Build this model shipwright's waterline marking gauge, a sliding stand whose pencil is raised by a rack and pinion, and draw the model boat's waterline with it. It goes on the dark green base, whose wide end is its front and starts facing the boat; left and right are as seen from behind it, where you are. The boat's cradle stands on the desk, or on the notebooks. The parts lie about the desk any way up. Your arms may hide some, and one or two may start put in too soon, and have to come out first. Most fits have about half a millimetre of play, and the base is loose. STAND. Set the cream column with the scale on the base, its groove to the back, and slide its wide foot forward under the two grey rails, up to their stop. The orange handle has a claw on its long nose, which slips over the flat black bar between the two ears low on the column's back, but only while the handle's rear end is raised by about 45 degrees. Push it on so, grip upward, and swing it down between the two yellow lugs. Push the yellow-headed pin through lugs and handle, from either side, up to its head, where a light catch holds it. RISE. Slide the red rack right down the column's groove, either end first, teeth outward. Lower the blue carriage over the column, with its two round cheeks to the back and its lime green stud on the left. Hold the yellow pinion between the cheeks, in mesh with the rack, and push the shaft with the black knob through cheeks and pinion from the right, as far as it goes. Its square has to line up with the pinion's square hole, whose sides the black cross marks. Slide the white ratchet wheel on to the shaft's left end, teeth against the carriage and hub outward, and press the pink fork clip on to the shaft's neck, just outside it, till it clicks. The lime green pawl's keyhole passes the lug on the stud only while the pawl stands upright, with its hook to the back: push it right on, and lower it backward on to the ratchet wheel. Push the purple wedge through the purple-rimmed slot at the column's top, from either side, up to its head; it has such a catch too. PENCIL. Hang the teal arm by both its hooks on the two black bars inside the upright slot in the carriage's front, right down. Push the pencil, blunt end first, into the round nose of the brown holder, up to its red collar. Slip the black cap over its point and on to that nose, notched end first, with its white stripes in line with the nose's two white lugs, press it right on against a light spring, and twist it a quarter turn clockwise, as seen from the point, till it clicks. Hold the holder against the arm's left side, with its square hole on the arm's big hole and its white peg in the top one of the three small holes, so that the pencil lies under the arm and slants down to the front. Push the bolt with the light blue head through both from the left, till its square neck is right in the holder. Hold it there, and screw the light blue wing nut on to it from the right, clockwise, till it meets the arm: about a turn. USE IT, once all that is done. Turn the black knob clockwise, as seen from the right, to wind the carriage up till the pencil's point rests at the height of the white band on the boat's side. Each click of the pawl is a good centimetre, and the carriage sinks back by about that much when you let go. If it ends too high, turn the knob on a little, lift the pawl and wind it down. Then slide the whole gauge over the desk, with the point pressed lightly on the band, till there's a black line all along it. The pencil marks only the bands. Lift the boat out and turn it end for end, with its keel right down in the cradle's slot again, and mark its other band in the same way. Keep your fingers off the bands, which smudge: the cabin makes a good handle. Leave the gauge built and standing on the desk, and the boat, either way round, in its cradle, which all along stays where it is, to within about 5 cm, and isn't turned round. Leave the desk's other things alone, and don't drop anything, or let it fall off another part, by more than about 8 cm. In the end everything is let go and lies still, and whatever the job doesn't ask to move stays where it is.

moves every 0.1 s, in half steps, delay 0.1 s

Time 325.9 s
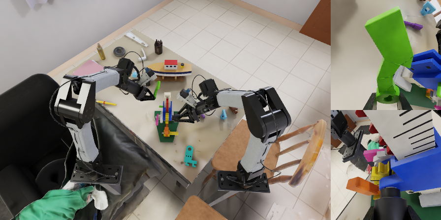C558 R508696355411542480502546589036 L482696382578562499535455418025

L499466451533534448490
L497462449536532446490
L495460449536528446490
L497456465530522458490
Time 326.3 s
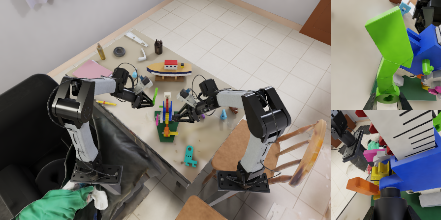C558 R508696355411542480502546589036 L481698374589546494515460410025

L502454468528518461490
L508454473530516462490
L506460473522512469490
L511460479515510476490
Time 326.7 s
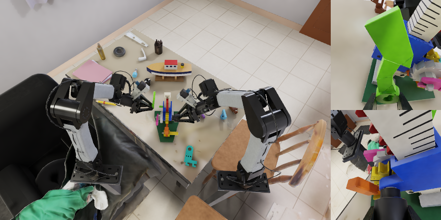C558 R508696355411542480502546589036 L481697370594534493505467406025

L516460488513508482490
L517462490508506483490
L520466485504506484490
L519468482502506486490
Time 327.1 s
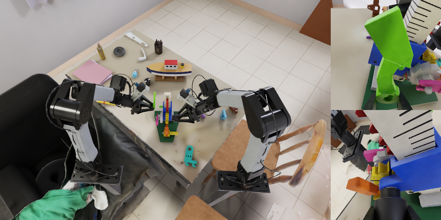C558 R508696355411542480502546589036 L483696370595531494502473404025

L518466484500506488490
L514466488502504488490
L508468489501504490490
L504470488499504490490
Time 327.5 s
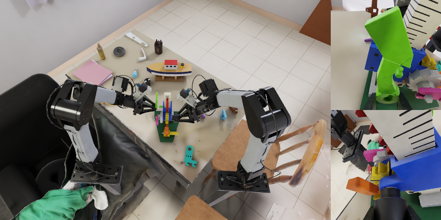C558 R508696355411542480502546589036 L485696370595530493502473404025

L503470490501506490490
L503470490503506490490
L503470490503506490490
L503474492505504493490
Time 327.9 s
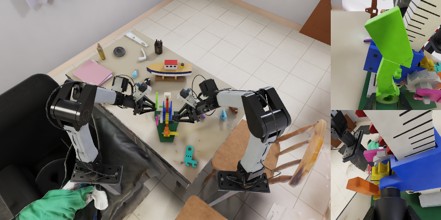C558 R508696355411542480502546589036 L485694369596528493501472404025

L501482494503504494490
L501494496
hold
hold
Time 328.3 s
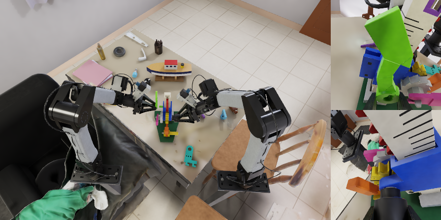C558 R508696355411542480502546589036 L486692368596526491499473404025

hold
hold
L504502499504500501490
L509502495506502499490
L509504495
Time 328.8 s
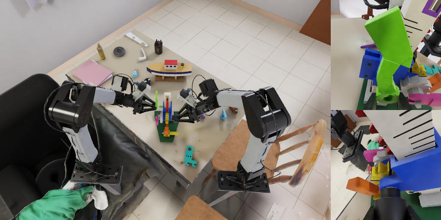C558 R508696355411542480502546589036 L486692368596525491498475403025

L505504497
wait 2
L500504500
hold
L500504500
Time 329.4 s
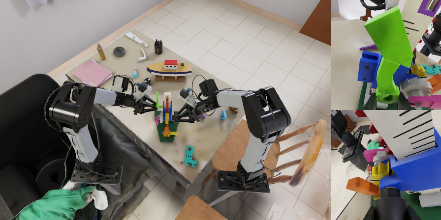C558 R508696355411542480502546589036 L487692368596525491497476403025

hold
hold
hold
hold
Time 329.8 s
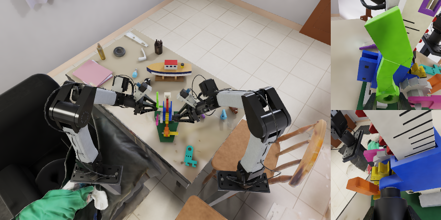C558 R508696355411542480502546589036 L487692368596525491497475403025

hold
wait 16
L502502500
L504502499
L506502499
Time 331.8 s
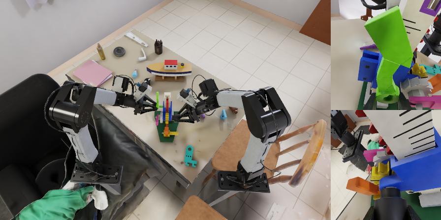C558 R508696355411542480502546589036 L487692368596525491497477403025

L506502499
L506502499
L508502499
L510504499
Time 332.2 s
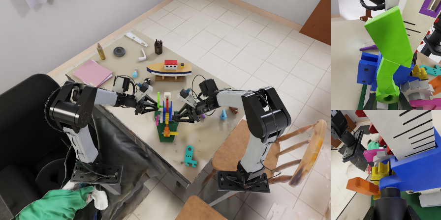C558 R508696355411542480502546589036 L488692368596525491497477403025

L506502499
L504502499
L504502499
L504502499
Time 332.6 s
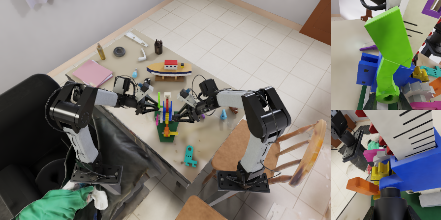C558 R508696355411542480502546589036 L489692368596525491498476403025

L504502499
L504502501
L504502501
hold
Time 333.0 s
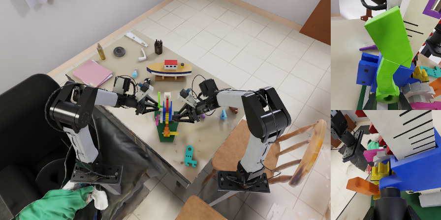C558 R508696355411542480502546589036 L489692368596525491498476403025

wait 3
L508500499500502500506
L514500498
L516500498500504502500
L519500497
L525500497
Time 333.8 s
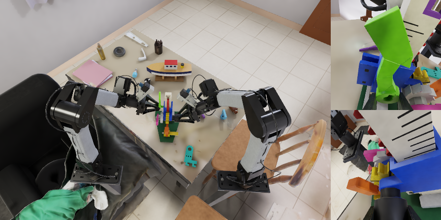C558 R509696355411542480502547588036 L490692368596525491498475403026

L522500499
L518500499
L517500496
L517500496
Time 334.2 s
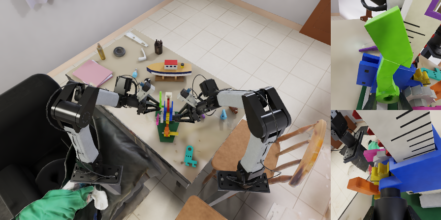C558 R509696355411542480503548588036 L490692368596525491498474403026

L517500496
L514500498
L514500498
L514500498
L514500498
L514500498
L514500498
L514500498
L514500498
L514500498
L502500500506506503500
L494502503506506503500
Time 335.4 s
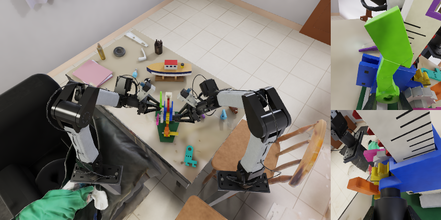C558 R509696355411542480503548588036 L491692368596526490498472404026

L489502507510506501500
L491500507514506498500
L491500505516504498500
L493500505514502498500
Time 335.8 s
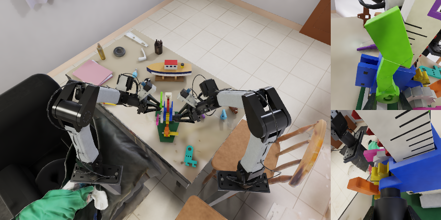C558 R509696355411542480503548588036 L491692368596527488495475403026

L493500505514500498500
L494500503514500498500
L496500501514500498500
L498502502502500500500
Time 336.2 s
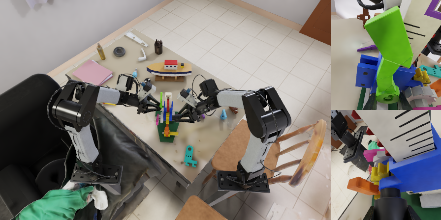C558 R509696355411542480503548588036 L491692368596526488494477403026

L502502500490502501500
L506500501488502500500
L510500499486502500500
L514498500498500500500
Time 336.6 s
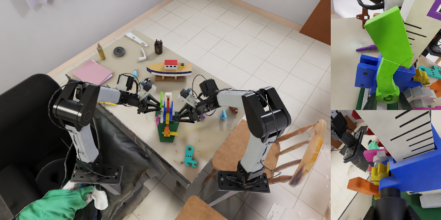C558 R509696355411542480503548588036 L491692368596526486494473404026

L516498500508500499500
L508498499
hold
hold
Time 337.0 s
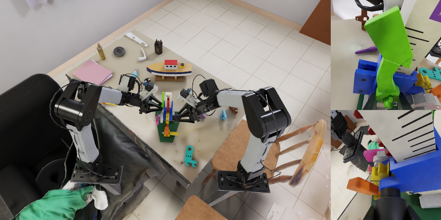C558 R509696355411542480502547588036 L493692368596525487493475403026

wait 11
L502500500510500503500
L498500502516500502500
L500500502524500501500
L499500504530498502500
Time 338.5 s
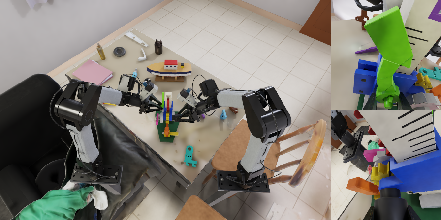C558 R509696355411542480502547588036 L493692368596525487492477403026

L499500504534498503500
L497500504536498503500
L499500504544498502500
L499500504550496501500
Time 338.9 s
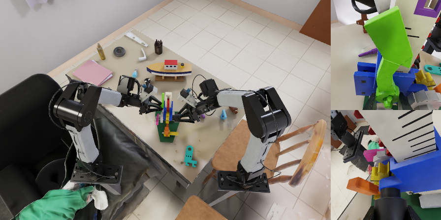C558 R509696355411542480502547588036 L493692368596525490491492401026

L497498504554496501500
L497498504554496503500
L497498504554496503500
L497498506556496502500
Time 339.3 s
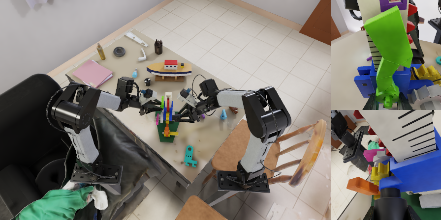C558 R509696355411542480502547588036 L493692368597525497492517402026

L497498506554496501500
L497498506554496501500
L497498504554494501500
L497498504554494501500
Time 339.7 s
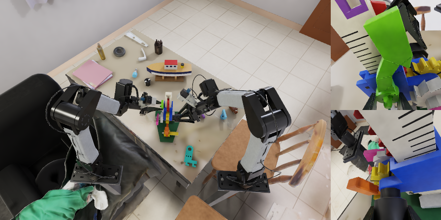C558 R509696355411542480502547588036 L493692369597523504493543410026

L497498504552494503500
L497498506550496503500
L497498506552496501500
L497498504552496501500
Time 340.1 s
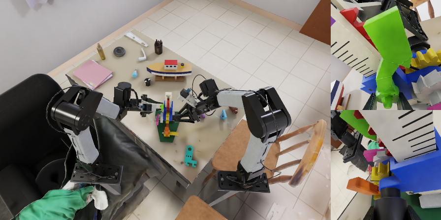C558 R509696355411542480502547588036 L493692369597520511495565424026

L495498505552496501500
L495498505550498501500
L495498505550498501500
L495498505553498499500
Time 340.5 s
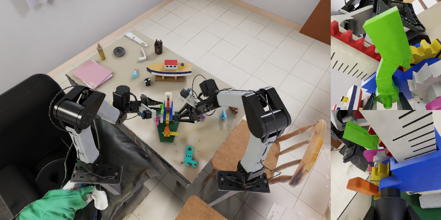C558 R509696355411542480502547588036 L493691369598516516496582444026

L495498505538498501500
L495500503522498503500
L495498503512496502500
L495500503508496501500
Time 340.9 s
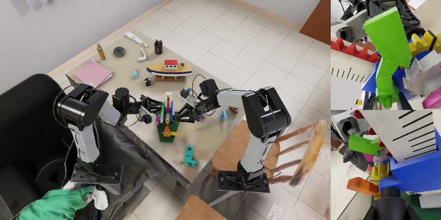C558 R509696355411542480502547588036 L493691369598513517496590456026

L495500503
L495500503
L495500503
L497500504
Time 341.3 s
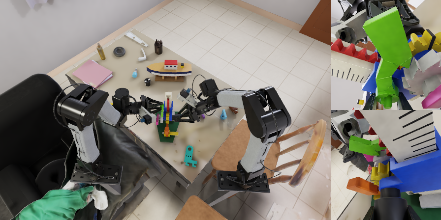C558 R509696355411542480502547588036 L493691369598513518496591458026

hold
hold
hold
hold
R500500498500500500514 L498498502498498500514
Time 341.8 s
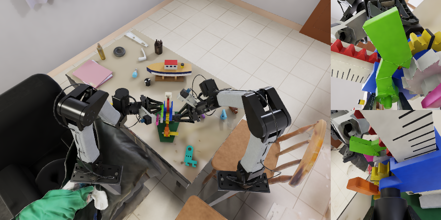C558 R509696355411542480502547588036 L493691369598513518496591458026

R500500498500500500514 L498498502498498500514
R500502500500500500512 L498498502498500500508
R504494501
R504490501497500506500 L498496498
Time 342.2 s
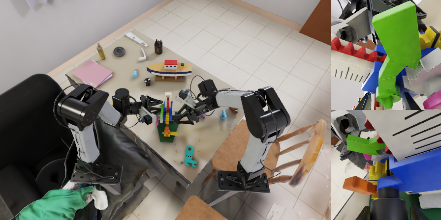C558 R508697355413545480503545589049 L493692370597513520496591458038

R504490501497500506500
R502490498497500506500 L498496500
R502490498497500506500 L498496498
R525484506497502504500 L477494495
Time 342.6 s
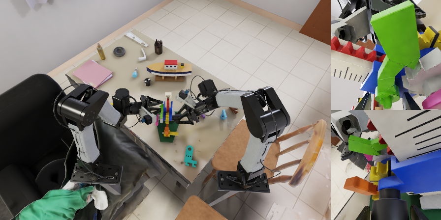C558 R508697354412543480502545589049 L493692370597514519496591458038

R549478513498504502500 L455490492502502500500
R554478518506506497500 L433488489
R545476522521506493500 L430484484508502499500
R536490515527510483500 L454490484508506499500
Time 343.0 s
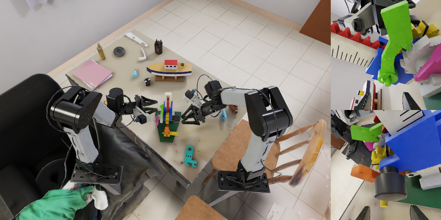C558 R516697354413544479507553585049 L484691369597514521496590456038

R537502509532514474500 L480494485506508499500
R538520501527522467500 L495498489506506499500
R542534500519530462500 L497498494
R546534502515538464500 L497500495
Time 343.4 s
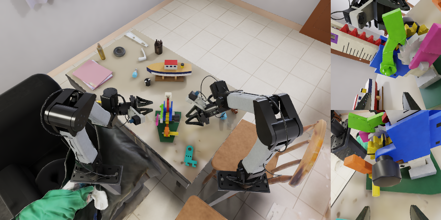C558 R521699354417555494518536592049 L482690368597514519496590457038

R548532507513542465500
R549528511515546468495
R551524513514548472495
R552520515513550476500
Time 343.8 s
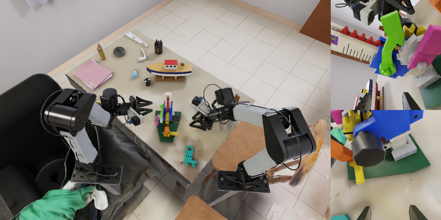C558 R528703354426566516539523589044 L481690367597513519496591458038

R552516517515552480500
R554512518514552484500
R554510516516554486500
R554506516516554490500
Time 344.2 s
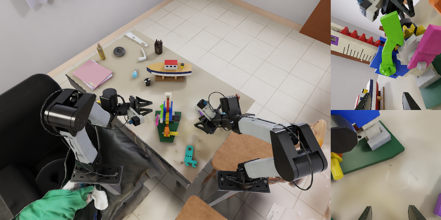C558 R535706356437568538560512579044 L481690367597513519496591459038

R556504516517554492500
R556500516517554496500
R557498514516554498500
R543496512512542500500
